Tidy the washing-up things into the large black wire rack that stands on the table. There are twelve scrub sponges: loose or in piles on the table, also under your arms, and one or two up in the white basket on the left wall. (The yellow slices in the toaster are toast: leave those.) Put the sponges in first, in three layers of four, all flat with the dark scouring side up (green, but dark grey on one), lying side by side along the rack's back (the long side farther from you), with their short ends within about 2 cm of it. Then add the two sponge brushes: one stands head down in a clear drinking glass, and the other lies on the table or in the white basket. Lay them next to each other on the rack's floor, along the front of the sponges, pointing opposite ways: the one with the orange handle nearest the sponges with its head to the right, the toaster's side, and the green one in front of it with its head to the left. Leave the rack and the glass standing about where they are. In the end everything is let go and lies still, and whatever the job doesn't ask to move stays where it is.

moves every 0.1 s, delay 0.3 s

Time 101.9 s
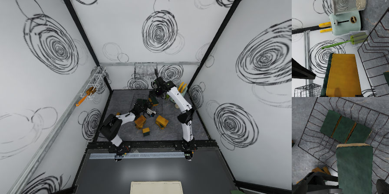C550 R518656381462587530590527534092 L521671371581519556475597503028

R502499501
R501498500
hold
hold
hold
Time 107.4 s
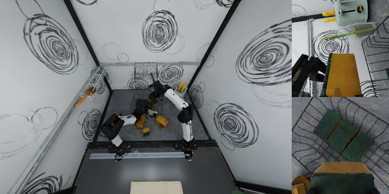C550 R514670387460587530584522550053 L521670371573512567481598504028

R499506502 L500497500
R499506501 L500497500
R500505501 L501496499
R500504501 L501496499
R500503500 L501495499
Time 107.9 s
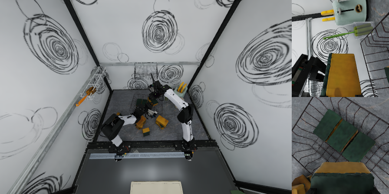C550 R514671388459586530584522550053 L520671372572513568480598503028

R501503500 L501494499
R501502500 L502494498
R502502500 L502494498
R502502499 L502494498
R502502500 L502494499
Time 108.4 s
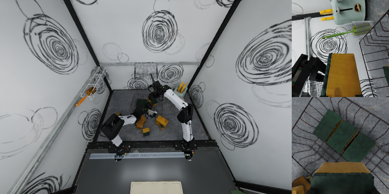C550 R514671388459586530584522550053 L520672372572513568480598502028

R502502499 L502494499
R502501499 L502491497503502499530
R502500499 L502488496504503498530
R502500499 L500488495504503498526
R500493498 L497494496
R503484496 L490494491
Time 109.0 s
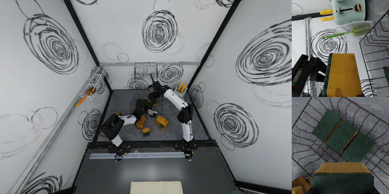C550 R514672388461587530584521550053 L520671372573512567480598504043

R506477494 L484493486
R510475496501503501490 L475493480498499499500
R514473499501506501490 L471493477496498498500
R517478504501511499490 L474499484488496497513
R517482506500513499490 L479515492477495498513
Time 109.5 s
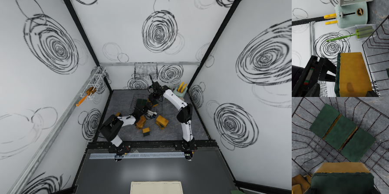C550 R514673386463589527585520549053 L519669367575510565481598507057

R514485508499515500490 L485538500466493501517
R513491508498515500490 L487551503459492503510
R513495508498516500490 L487546503459490502512
R513495508498516500490 L485540502459489501507
R512494509499516501490 L483539500459487501511
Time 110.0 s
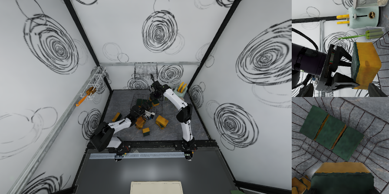C550 R519673389472591532591514539053 L514660362576506564491600501076

R512494511500516501490 L481540498459486502507
R513495510500517501490 L479541496459485503500
R512496511500517501490 L478541494459484503500
R512497511500517501490 L476539491460483503500
R512498511501517500490 L475538489460483504500
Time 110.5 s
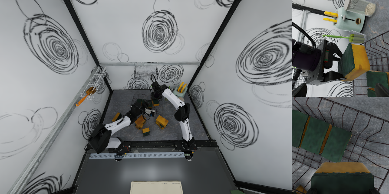C550 R523678392484593533597509522053 L514663362574524563498594467091

R513500511501517500490 L474537486461482504500
R513500512501517500490 L473536485461481504500
R513503513502517500490 L470536482462480505500
R514506514502517499490 L469535479462480506500
R511513514502513500490 L468532477463479506500
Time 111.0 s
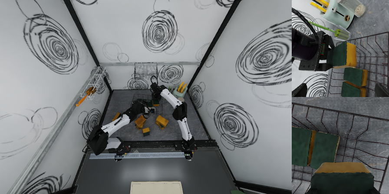C550 R527685396496594533600503504053 L511665361569541560507578438091

R507518514501509501490 L467531475463479507500
R504515513502505503490 L466530472464478507500
R502512511502504504490 L464529470464477508500
R501502509502503504490 L462529468465476509500
R499493508503502505490 L461527467466476510500
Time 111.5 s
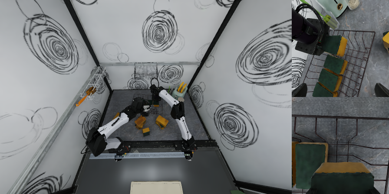C550 R531696401506594532599497490053 L506666356560559554523551417091

R499488507503502505490 L460526465466476510500
R499486505502502505490 L459525463467475511500
R500487504502502504490 L458524462467475512500
R500487503502502504490 L457523460468474513500
R500487503502502504490 L457524460469474514500
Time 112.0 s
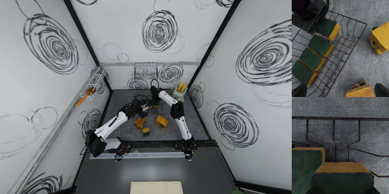C550 R531700402507594532599497489053 L500667350551572547540528413091

R498488502501501504490 L457525460470474514500
R496488501501500504490 L462524466476479514500
R496490500 L469527475481484513500
R499495497 L476529482485489512500
R500497497 L479530486487491512500
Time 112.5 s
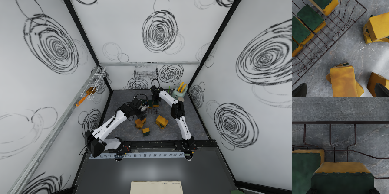C550 R532699403506594533599499487053 L493669342539584536560506420091

R500497498 L480533487487492513500
R501496499 L481535488488493513500
R501496499 L482535489488494513500
R500496500 L482533489489494512500
R500496500 L482532490489494512500
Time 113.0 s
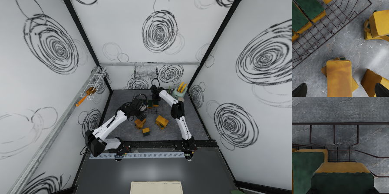C550 R531698403504594533599500487052 L492671341536587533566501425091

R500496500 L481531489490494512500
R500497500 L481529488490495512500
L480526487491495512500
L479525487491496512500
L479525486490496512500
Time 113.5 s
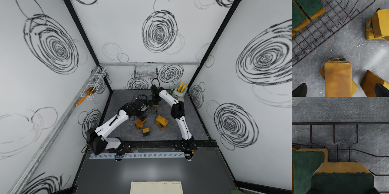C550 R531697403503594533599501487052 L493675342535588532568499427091

L479525486490496512500
L480522486491496511500
L483516487492497509500
L487510489494498507500
L491505492496499504500
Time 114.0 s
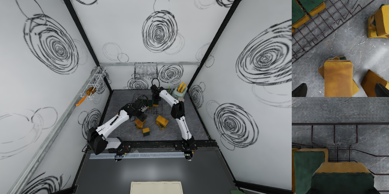C550 R531697403503594533599501487052 L492677341532590530569500428091

L494503494497500503500
L497501496
hold
hold
L502499501
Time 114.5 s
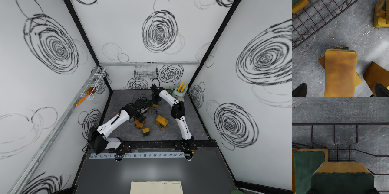C550 R531697403503594533599501487052 L488681338524594526571501430091

L502499501
L502499502
L502499502
L502499501
L502499502
L502499502
L501499502
L501498501
L501498501
L501498501
L501498501
R501506503 L502507503501502499500
R502512506501500499490 L504515504500503499500
R502522509 L506528506500504500500
R503529511 L508538506499505501500
R503532511 L510539507499504500500
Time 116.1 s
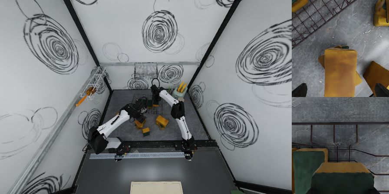C550 R531698403504594533599501487052 L489682339525593526570501429091

R502533509 L511534509500503499500
R501531508 L511524509501502497500
R499527507 L510519507502502497500
R499521508 L508515504
R499520507 L506514502
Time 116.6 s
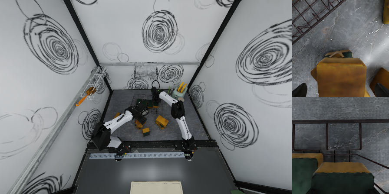C550 R532708404504594532599500487052 L491695341523594524568502427091

R500519505 L504511501
R501520504 L502509500
R502519503 L501508498498501500460
R502517503 L500508497498501500460
R502516502499500498514 L499508496498501501460
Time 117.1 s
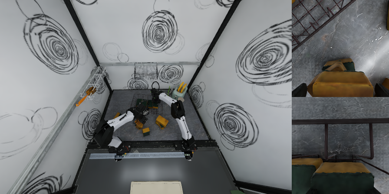C550 R531711405503594535599502487052 L493698344525593526569502427091

R503515501499500498514 L499508496498501500465
R503515500499500498512 L499507495498501501466
R502513500 L499507495498501501466
R503503499 L498498495497501501466
R503493498 L498489495
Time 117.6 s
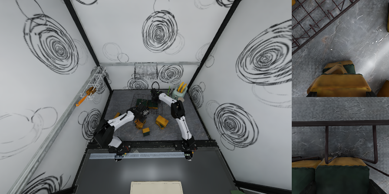C550 R531712406503593536599502487065 L493699344526593527569502427053

R503479496 L498475494
R502464495 L498461495
R500449497501501505505 L504456501500497495490
R500439498503503511505 L509457505501493491490
R500440499504505518510 L514466511502489486490
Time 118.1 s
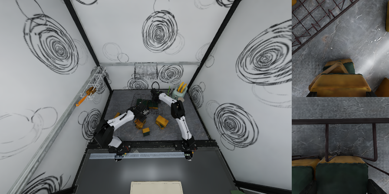C550 R531709405504594535599501487065 L493694345525593526568502427053

R499438503506507524508 L520472517502485482490
R497442506507507528509 L524475523502483478490
R494450506507507529506 L529473528504483475490
R491457506507505529508 L530472532504482473490
R489458507507504530505 L530472535504482472490
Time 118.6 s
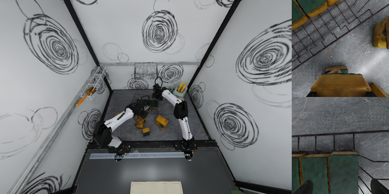C550 R533692406493592539597516482078 L498685348532589531574496433053

R490454507508503531508 L529474536503483472490
R491450508510503532506 L528474535502484471490
R493447506511501532500 L526474534502485471490
R492445505511500533500 L525474532502486470490
R493444502512498533500 L523474531501487470490
